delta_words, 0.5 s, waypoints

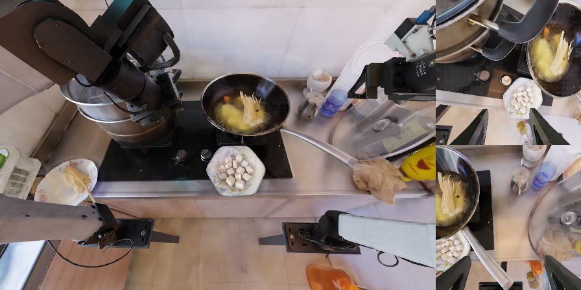R 357 252 295, 1 87 48, 100 1 -5, 92. L -121 287 282, 17 88 44, 91 -31 27, 52. Camera 569, -1 85 53, 100 1 0

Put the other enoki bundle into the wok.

R right 0 L left 180 down 21 near 60 tipnear 5 ccw 16 tipleft 4 open 1
